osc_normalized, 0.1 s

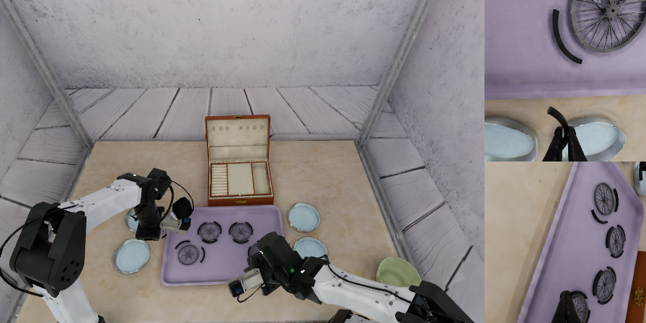R 180 -79 62, 32 56 -77, 76 33 56, 0. L 288 201 54, -5 2 -100, -100 -3 5, 7. Camera -120 -51 869, 66 -2 -75, -1 -100 1

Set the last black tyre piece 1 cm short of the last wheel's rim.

[0.000, 0.000, 0.000, 0.000, 0.000, 0.000, 1.00, -0.072, -0.055, -0.001, -0.001, -0.001, -0.067, 0.95]
